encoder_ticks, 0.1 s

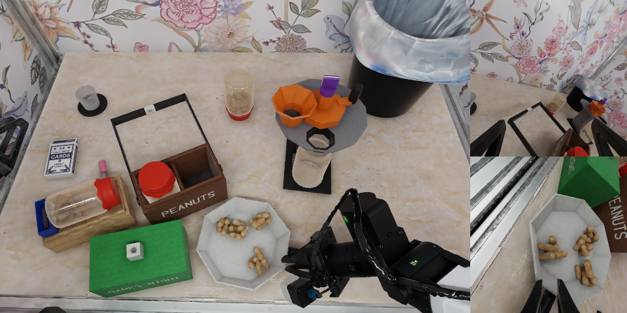R joints 34 61 24 -18 -35 -80, 148 -87 75, 8 74 -67, 79 36 50, 18. L joints 43 80 32 61 74 -46, 323 392 261, 86 -51 7, -46 -70 55, 92. Camera 3 -1 710, 51 3 -86, 3 -100 -2
2436,2737,2317,1848,1653,1138,18,2540,2962,2407,2741,2889,1529,92

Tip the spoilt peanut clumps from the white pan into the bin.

2455,2764,2302,1878,1588,1090,17,2540,2962,2407,2741,2889,1529,91
